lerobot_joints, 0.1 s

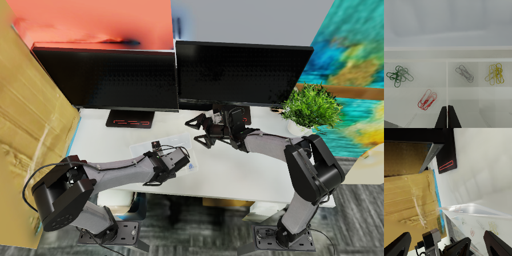R joints 30 104 60 13 -37 70, 361 23 147, 28 87 -41, -15 -38 -91, 92. L joints -52 87 46 -39 -24 -66, 226 147 52, 42 15 -90, 29 -96 -2, 3. Camera -100 22 838, 57 1 -82, 3 -100 1
{"right_j1.pos": 30.1, "right_j2.pos": 104.2, "right_j3.pos": 59.6, "right_j4.pos": 13.5, "right_j5.pos": -37.2, "right_j6.pos": 70.2, "right_grip.pos": 100, "left_j1.pos": -51.6, "left_j2.pos": 87.1, "left_j3.pos": 45.8, "left_j4.pos": -38.7, "left_j5.pos": -24.1, "left_j6.pos": -66.1, "left_grip.pos": 3}

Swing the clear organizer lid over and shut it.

{"right_j1.pos": 27.8, "right_j2.pos": 112.3, "right_j3.pos": 62.7, "right_j4.pos": 17.1, "right_j5.pos": -39.4, "right_j6.pos": 67.3, "right_grip.pos": 100, "left_j1.pos": -51.6, "left_j2.pos": 87.1, "left_j3.pos": 45.8, "left_j4.pos": -38.7, "left_j5.pos": -24.1, "left_j6.pos": -66.1, "left_grip.pos": 0}
